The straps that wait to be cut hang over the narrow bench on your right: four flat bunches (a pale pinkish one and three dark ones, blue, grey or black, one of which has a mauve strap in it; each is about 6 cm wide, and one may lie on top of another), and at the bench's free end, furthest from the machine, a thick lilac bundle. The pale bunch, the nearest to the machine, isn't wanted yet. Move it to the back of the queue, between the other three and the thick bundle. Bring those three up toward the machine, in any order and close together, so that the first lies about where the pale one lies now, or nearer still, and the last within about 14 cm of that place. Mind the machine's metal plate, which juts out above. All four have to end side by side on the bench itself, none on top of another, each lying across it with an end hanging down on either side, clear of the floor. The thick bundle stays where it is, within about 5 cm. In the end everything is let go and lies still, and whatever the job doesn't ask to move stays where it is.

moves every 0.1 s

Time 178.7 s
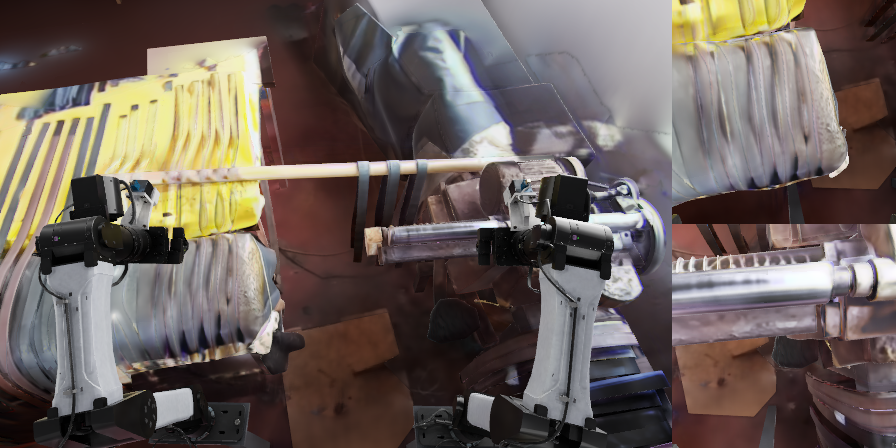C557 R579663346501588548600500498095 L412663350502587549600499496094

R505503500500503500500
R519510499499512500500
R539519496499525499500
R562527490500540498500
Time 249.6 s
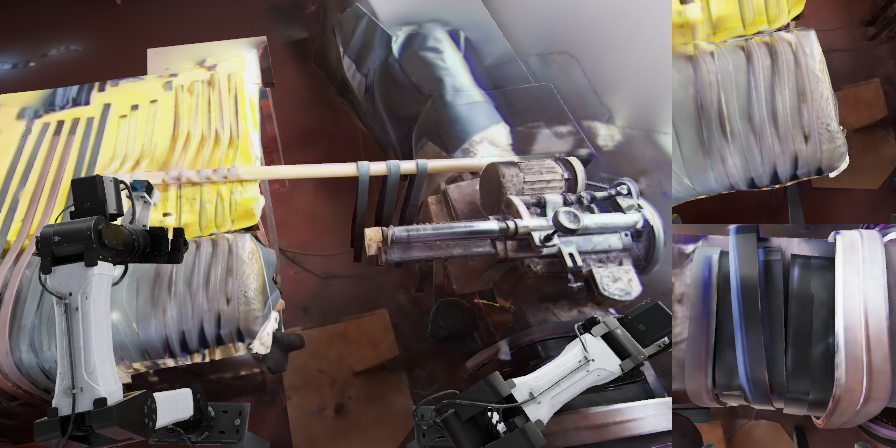C557 R633699301552585509514502401062 L412663350502587549600499496094

R496496493497503501500
R498497495
R499498498
R500498499
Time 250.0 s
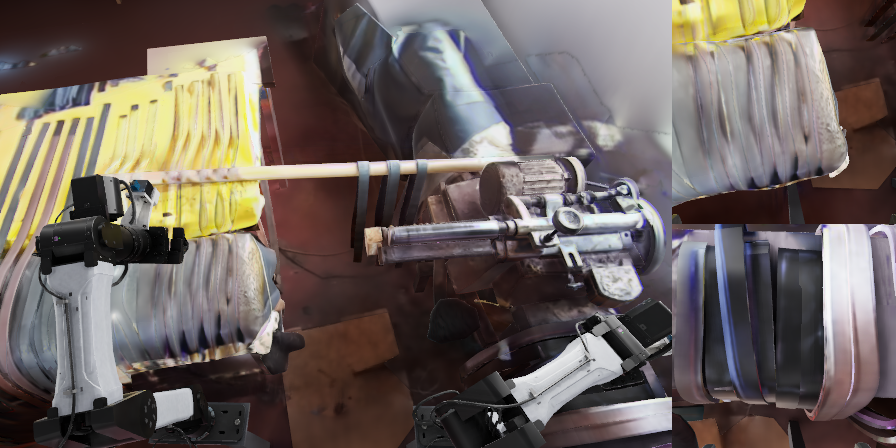C557 R632699299551586506512499401062 L412663350502587549600499496094

R500498500
R501498501
hold
hold
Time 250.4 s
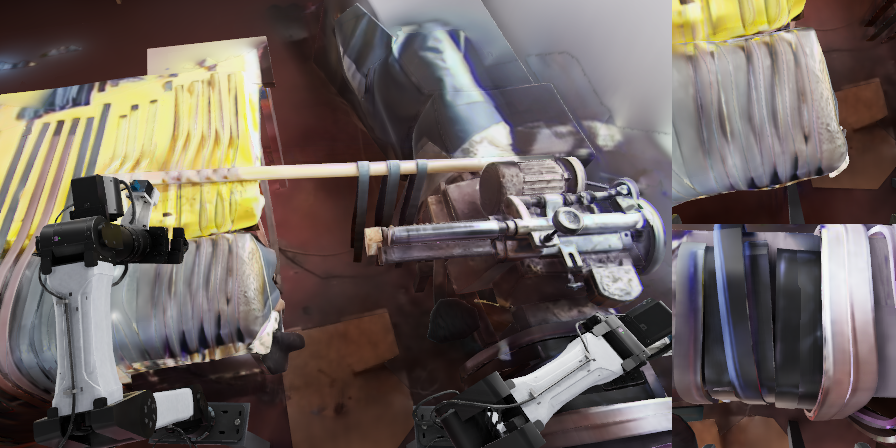C557 R632698299551586505512499401062 L412663350502587549600499496094

hold
hold
hold
hold
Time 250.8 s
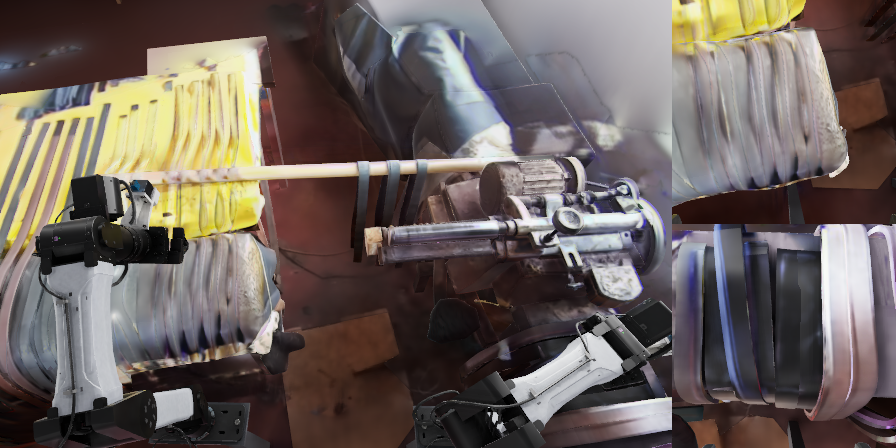C557 R633698299551586505512499401062 L412663350502587549600499496094

hold
hold
hold
hold
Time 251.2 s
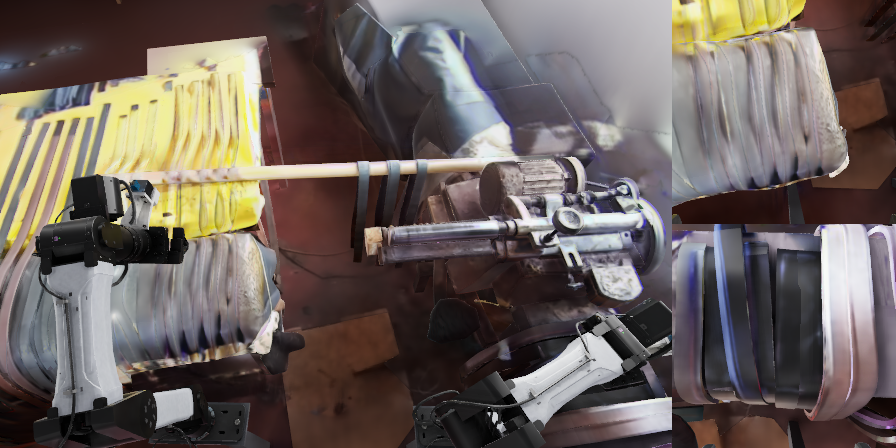C557 R633698299551586505512499401062 L412663350502587549600499496094

done
